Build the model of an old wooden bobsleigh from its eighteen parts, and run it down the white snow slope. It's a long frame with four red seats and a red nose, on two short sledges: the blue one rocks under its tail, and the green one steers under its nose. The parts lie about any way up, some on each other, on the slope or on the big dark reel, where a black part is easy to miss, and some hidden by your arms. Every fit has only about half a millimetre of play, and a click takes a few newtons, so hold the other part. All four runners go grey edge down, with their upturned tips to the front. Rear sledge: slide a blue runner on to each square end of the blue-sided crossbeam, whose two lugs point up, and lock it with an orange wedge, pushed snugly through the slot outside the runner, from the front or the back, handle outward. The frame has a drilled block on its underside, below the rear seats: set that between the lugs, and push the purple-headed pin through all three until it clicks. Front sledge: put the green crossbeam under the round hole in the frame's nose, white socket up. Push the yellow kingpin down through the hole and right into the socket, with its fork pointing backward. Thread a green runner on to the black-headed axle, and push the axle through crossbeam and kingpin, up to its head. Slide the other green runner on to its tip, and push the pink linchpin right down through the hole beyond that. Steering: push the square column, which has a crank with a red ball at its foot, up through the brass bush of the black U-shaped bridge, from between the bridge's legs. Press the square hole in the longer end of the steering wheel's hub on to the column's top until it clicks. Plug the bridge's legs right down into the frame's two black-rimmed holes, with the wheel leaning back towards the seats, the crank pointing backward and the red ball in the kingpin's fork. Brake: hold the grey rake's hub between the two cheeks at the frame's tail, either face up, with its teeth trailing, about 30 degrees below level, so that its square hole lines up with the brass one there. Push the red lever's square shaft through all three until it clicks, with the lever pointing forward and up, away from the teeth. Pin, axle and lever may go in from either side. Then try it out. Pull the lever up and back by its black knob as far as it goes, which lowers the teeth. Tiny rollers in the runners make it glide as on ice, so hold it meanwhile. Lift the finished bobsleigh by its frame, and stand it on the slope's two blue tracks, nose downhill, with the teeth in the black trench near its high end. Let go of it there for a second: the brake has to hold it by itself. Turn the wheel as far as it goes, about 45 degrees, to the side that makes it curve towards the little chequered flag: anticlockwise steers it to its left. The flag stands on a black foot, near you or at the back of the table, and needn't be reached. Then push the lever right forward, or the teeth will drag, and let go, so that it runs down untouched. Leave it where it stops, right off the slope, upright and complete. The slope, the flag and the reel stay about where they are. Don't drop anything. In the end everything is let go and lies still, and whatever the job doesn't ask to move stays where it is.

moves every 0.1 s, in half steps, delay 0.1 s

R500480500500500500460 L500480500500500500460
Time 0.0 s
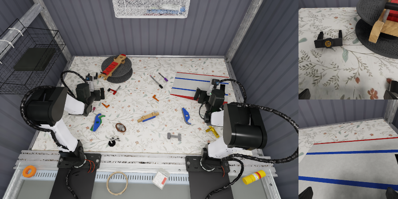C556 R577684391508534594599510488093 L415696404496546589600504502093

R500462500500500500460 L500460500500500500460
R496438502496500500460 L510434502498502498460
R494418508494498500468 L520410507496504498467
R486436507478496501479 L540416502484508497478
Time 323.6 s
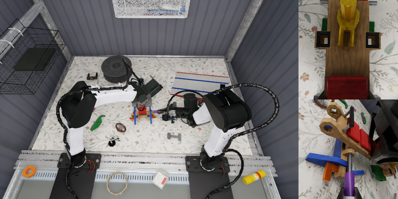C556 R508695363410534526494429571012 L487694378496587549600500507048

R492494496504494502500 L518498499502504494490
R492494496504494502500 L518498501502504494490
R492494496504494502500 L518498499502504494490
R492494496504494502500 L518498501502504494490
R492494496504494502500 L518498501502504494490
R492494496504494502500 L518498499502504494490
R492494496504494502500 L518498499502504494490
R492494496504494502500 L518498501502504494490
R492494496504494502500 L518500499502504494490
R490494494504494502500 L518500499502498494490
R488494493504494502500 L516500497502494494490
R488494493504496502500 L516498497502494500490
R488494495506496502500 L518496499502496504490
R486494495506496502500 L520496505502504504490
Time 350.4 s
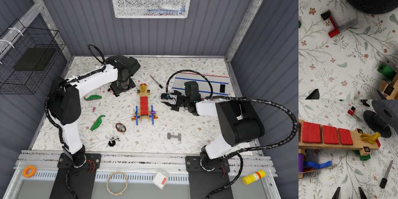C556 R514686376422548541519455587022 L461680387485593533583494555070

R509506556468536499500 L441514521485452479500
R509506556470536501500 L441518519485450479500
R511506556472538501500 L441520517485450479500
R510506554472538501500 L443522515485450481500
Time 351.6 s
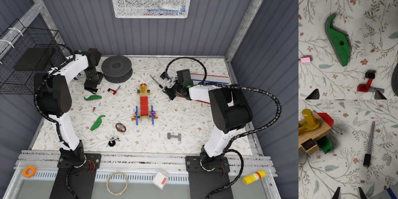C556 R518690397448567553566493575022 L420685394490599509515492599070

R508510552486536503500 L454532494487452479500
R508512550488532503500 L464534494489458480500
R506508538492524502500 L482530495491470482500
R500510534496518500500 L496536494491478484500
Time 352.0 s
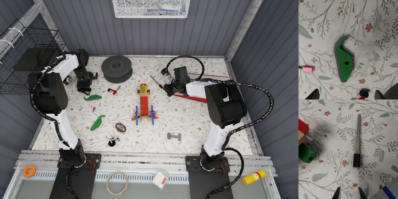C556 R520693402456571555578500563022 L410687394494600505492494600070

R495510532500512500500 L504544492489484486500
R494510534502510500500 L506550494489486488500
R494508534504508500500 L504546498491488488500
R494500534506506502500 L506540500493488488500
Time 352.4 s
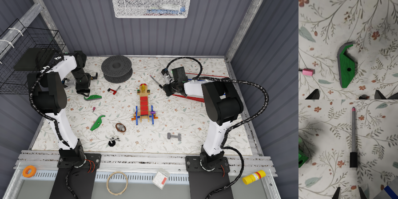C556 R520696404460574554582502558022 L408689393496600503486496599070

R490496535508504502500 L508538500496490490500
R488494535510502502500 L510538500496492490500
R488496537512500501500 L512540497494494490500
R488494535512500501500 L512536499496496490500
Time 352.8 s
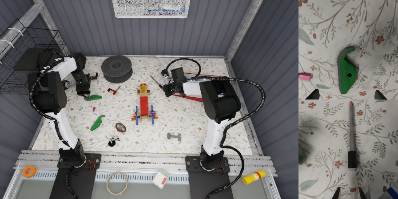C556 R520699404462575553583503556022 L407692392497600503483497599070

R490490535512500501500 L512532499494496492500
R489484533512500501500 L512528499494496492500
R489482531512500501500 L512524499494496492500
R489482531512500501500 L512522499494496492500
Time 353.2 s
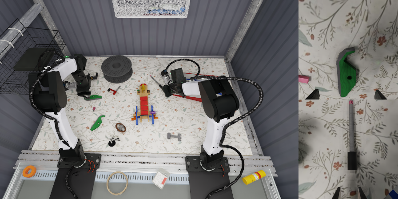C556 R520701405462575554583503555022 L407694392497600503483497599070

R491482528512500501500 L512522499494496492500
R491482528512500501500 L512522497494496492500
R493484524510498502500 L510518500496496492500
R495490516506498502500 L508508500498496494500
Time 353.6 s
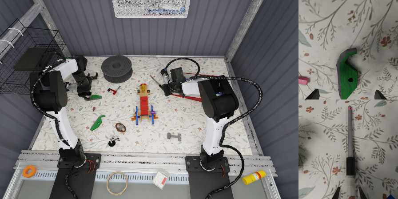C556 R519699407461573556583502555022 L408696392499600501482499598070

R496496508 L504502502
hold
hold
hold
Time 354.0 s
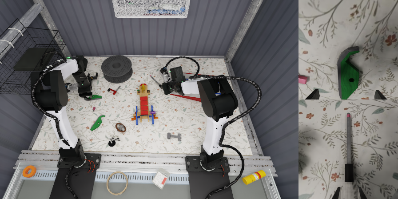C556 R519698409461572557583501555022 L409697392501600500481500598070

L498496502
L498496502
L498498502
L498498502
L498496504
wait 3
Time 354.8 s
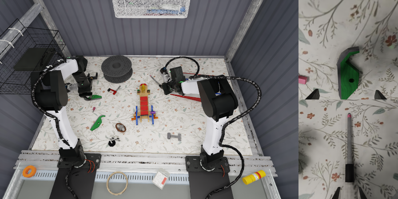C556 R518698409460572557583501556022 L409697392501600500481500598070

hold
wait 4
R498508504500500498512 L500510500500502504483
R494516510500500498512 L500522502500502506483
R493520512500500500506 L500522500498502506491
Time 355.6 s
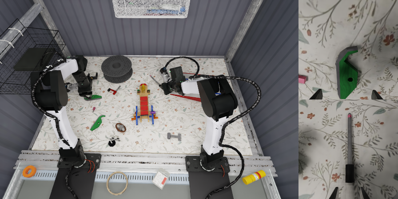C556 R518699409460572557583501556030 L409697393501600501481499598058

R491518514 L500522496496502506500
R489512515 L500524490496500504500
R487506519 L502526490
R487504517 L501532488
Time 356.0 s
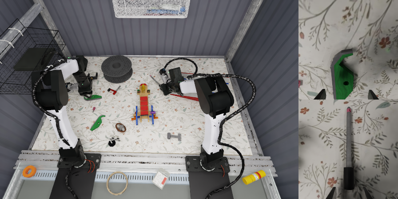C556 R518703411461573556583502556033 L408698394499600502481498598053

R487504515 L503534486494502502500
R488502511 L501532486494502502500
R490500506 L499530486494500502500
R490498504 L497530484494500502500
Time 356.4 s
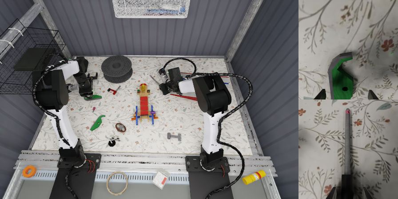C556 R517704413461573556583501556033 L408701394499600502480498598053

R492498502 L497528484494500502500
R492498502 L499526484494500502500
R492498502 L501522484494502502500
R494498500 L501518484494502502500
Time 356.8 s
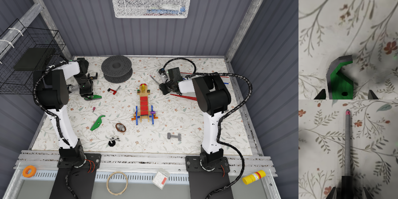C556 R516705413460573556583501556033 L408703395499600502480498598053

R494498500 L501518484494502502500
L501518482494502502500
L501518482494502502500
L501514486494502502500
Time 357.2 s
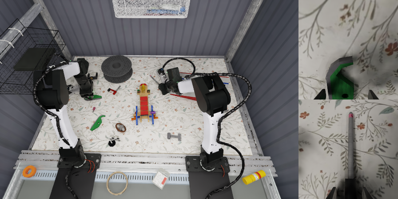C556 R515704413460572557582501557033 L408704394499600502480498598053

L502506494
hold
hold
hold
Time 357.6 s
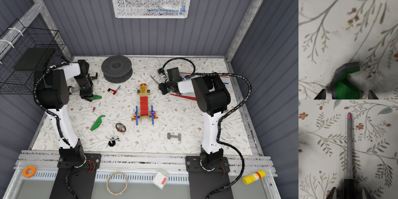C556 R515704413460572557583501556033 L408705393498600500480500598053

R502502498500500498467 L500500498500500500460
R502502498500500498467 L502500498500500500460
R500502498500500500488 L502500500500500500466
R500500498500500500488 L500498500500500500468
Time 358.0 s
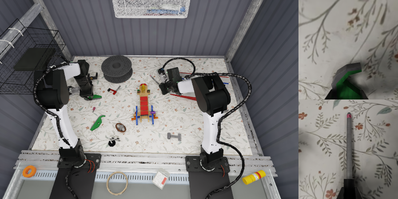C556 R516704413461572558583501556013 L408705393498600500480500598032

R500502498498500500488 L500500500500500500468
L500500500500500500468
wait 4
R500484498 L500482500
R500468498 L502466500
R504456494502494500490 L520458507506506494490
R508444490504490500490 L539452516513512487490
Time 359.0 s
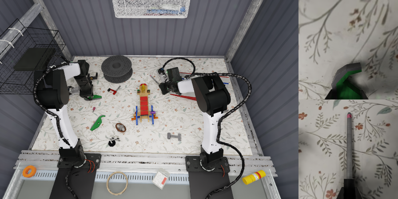C556 R516704413461572557583501556013 L408705392498600499481501598032

R509434484510480500490 L559448529525520479490
R507426482516474499490 L574444537533526472490
R507432476520468499490 L582444538537530468490
R511440469520466499490 L586448538539532466490
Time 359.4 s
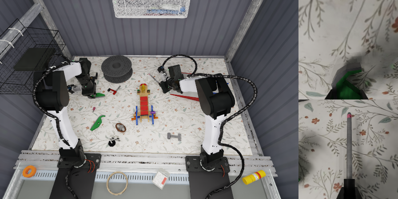C556 R515697411457570556579499562013 L415701394505600506488495599032

R509446468520466497490 L590448538541534466490
R507444468522466499490 L590442536543536466490
R503440468524464499490 L590436536545538466490
R505442468524464499490 L590432536545538466490
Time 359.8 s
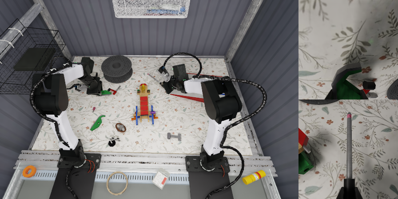C556 R516691407449567555569493572013 L426697396520597517501482598032

R505444468526466499490 L590430532545540466490
R504448464526466499490 L589428528547540466490
R504452462526466499490 L589426522547540466490
R504452466528466501490 L587422518548540466490
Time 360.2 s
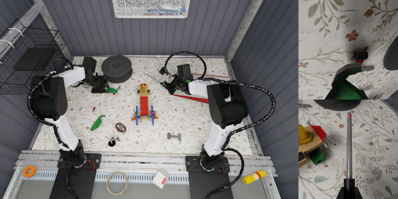C556 R517686403443563553560487579013 L436693398534591525513469594032

R504452466530466501490 L587418516550542466490
R502454466530468501490 L587416512550542466490
R500452466532468501490 L584414508550544466490
R500452466534468502490 L584412504552544466490
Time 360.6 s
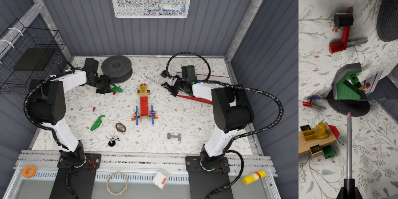C556 R518682398436558550547478586013 L448688397551580531524452584032

R502456466534468502490 L580412498552544466490
R502458464534468502490 L580410492555544467490
R502460464534470502490 L575408487555546467490
R502462462536470502490 L573406483557546467490
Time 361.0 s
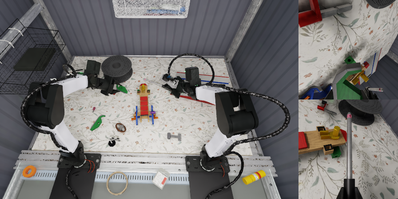C556 R518680394430553548537469588013 L457684395564570532530439573032

R502464462536470502490 L571408477556546465490
R502466462536470502490 L569408473556546465490
R502466462536472502490 L567408467556546465490
R502466460538472502490 L562404463559546467490
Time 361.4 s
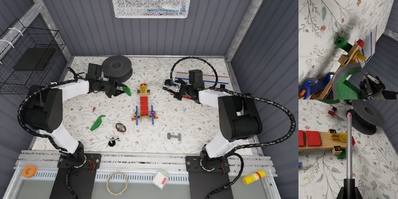C556 R519677389424547546527458587013 L465679390577557530534425557032

R502468460538472502490 L560406457561546467490
R502468460538472502490 L558406453561546467490
R502470462534474502490 L554410454559544467490
R502474464532478503490 L548416458555540469490
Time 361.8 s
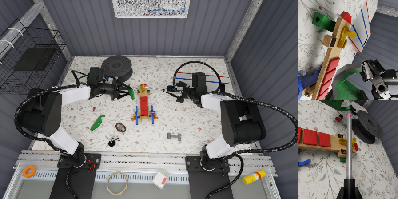C556 R519675383419540543516445582013 L474674382588542522533412535032

R501476472526482503490 L537422468547532474490
R501480476520486503490 L535428476541528478490
R501482482516488501490 L533434482537524480490
R503484482514490501490 L533440482535520480490
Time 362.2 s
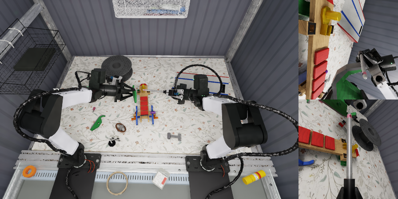C556 R519674380416536541511438577013 L479671377593534516530407522032

R505486484512490501490 L529446485531518483490
R505488486510492504490 L522452489527516485490
R505490488508494504490 L522452495523512485490
R503490488506494502490 L524456497521512487490
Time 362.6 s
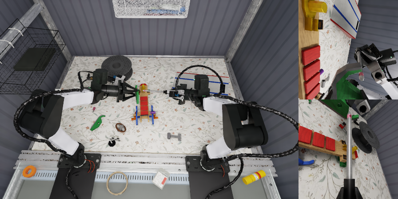C556 R519673379415534540509435575013 L482669376594530514528405515032

R503490488506496502490 L526460497519510487490
R504490490506496502490 L524466499518508489490
R504492490 L518466503516506489490
R502496494 L512468505516506489490
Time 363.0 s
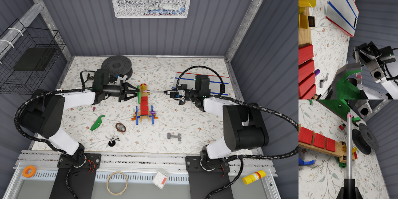C556 R519672378414533540509433574013 L484668375595528512527404512032

L508468508516504491490
L508468506516504491490
L506466506516504491490
L506466506516504491490
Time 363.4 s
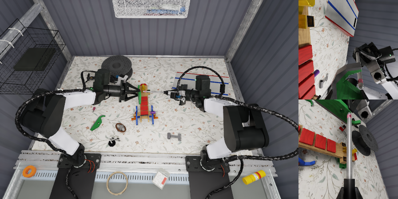C556 R519671378414532539508432573013 L485668375595528512527404511032

L506468504514504491490
L506472504512504493490
L504478500508504494490
L504482500506504496490
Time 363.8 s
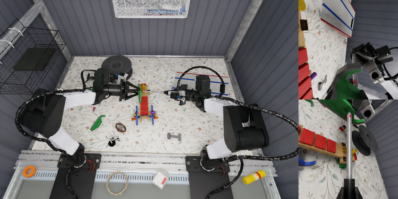C556 R519671377414532539508432573013 L485666376596525513525403507032

L502486500504504496490
L502490500
L502492502
L500494502
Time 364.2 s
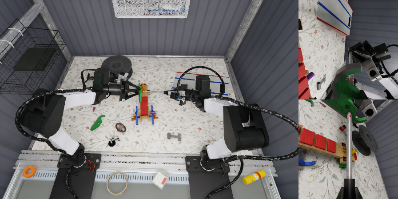C556 R519671377414532539508432573013 L486665375597523512523403505032

hold
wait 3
L498502506
L499504512502498500490
L499506512
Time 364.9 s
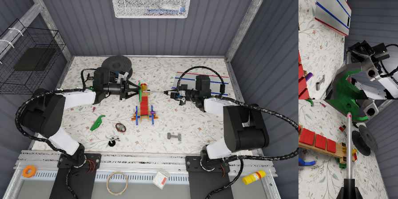C556 R519671377414532539508432573013 L486664376597523512522403504032

L504510508
L510512504498502500490
L512512503
L510512506
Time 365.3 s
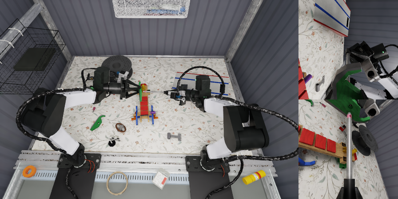C556 R519671377414532539508432573013 L486663376597522512522402504032

L508510502
L506510502
L504508502
L504510502
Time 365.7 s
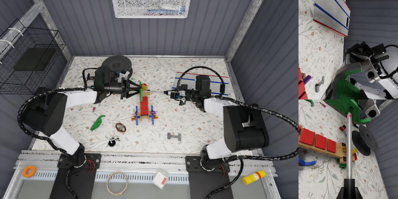C556 R519671377414532539508432573013 L487664377597522511522402504032

L504510502
L504510502
L502506502
hold
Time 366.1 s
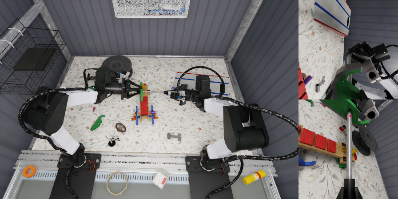C556 R519671377414532539508432573013 L488665376597522511522403504032

hold
hold
hold
hold
hold
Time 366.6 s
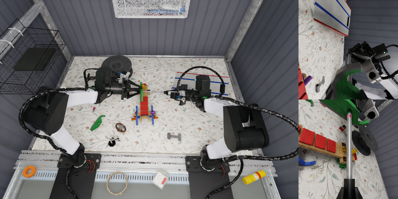C556 R519671378414532539508432573013 L488665377597522511522402504032

hold
hold
hold
hold
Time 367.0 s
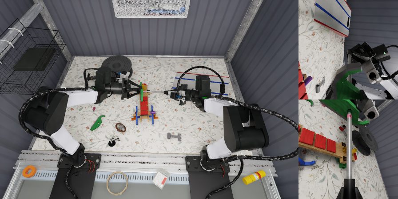C556 R519671378414532539508432573013 L488665377597522511522403504032

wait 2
L496502502
L494504504500498500490
L494504504
L496502504
L496502502
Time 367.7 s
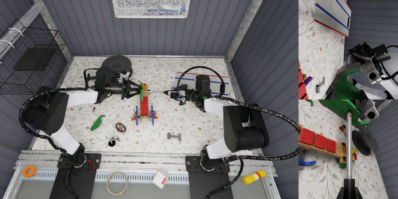C556 R519671378414532539508432573013 L488665377597522511522403504032

L496502502
L496502502
L498504500
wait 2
L498504498
L498504498
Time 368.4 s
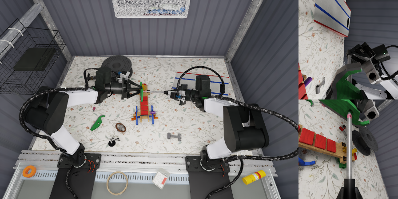C556 R519671378414532539508433573013 L488665377597522512522402503032

L498504498
L498504498
L498504498
hold
L498504498
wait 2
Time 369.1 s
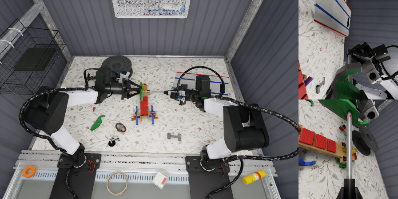C556 R519671378414532539508433573013 L488665377597522512522402504032

hold
hold
hold
hold
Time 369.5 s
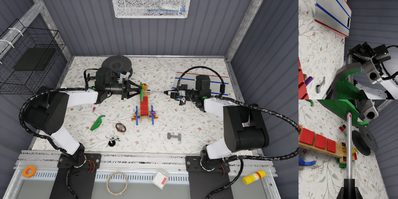C556 R519671378414532539508433573013 L488665377597522511522403504032

hold
L502500500
L506498498
L506500498
L508500500
L508500500
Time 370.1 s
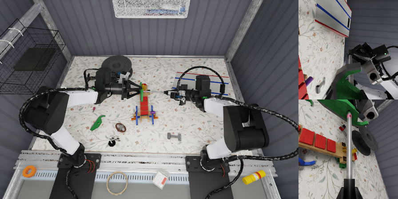C556 R519671378414532539508433573013 L488665377597522512522403504032

L510500500
L508500500
L508500500
L510498500
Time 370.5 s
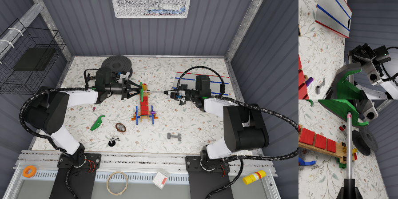C556 R519671378414532539508433573013 L488666377597523513522403505032

L512498499
L514498497
L512498497
L510496500
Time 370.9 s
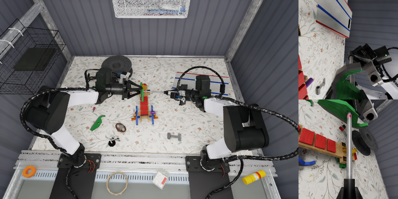C556 R519671378414532539508433573013 L488666377597523513522403505032

L510496500
L510496498
L510496498
L508496498
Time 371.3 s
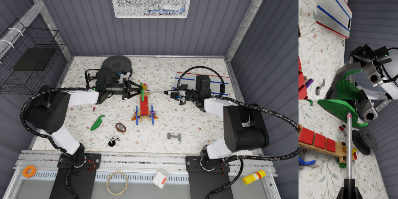C556 R520671378414532540509432573013 L488666378596523513522403505033

L508496498
L506496498
L506496498
L504494500
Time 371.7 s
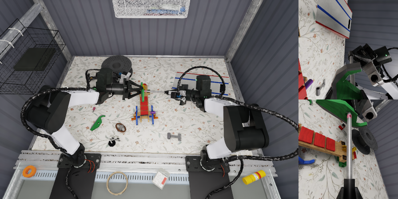C556 R520672378414532540509433573013 L489666378596523513522403505033

L504494500
L502494498
L502494498
L502494498
L502494498
L502496498
L502496498
hold
L494502500
L494502500
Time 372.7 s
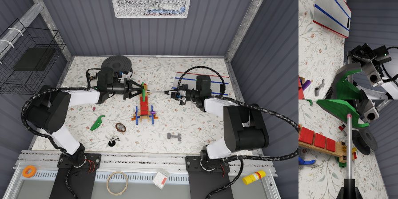C556 R520671378414532540509433573013 L490665377597522512522403504033

L494502500
L496502500
L506504500
L514506501
L524508503
L532510505
R502500504 L534508508
R504500504 L535508510
R504500504 L535508510
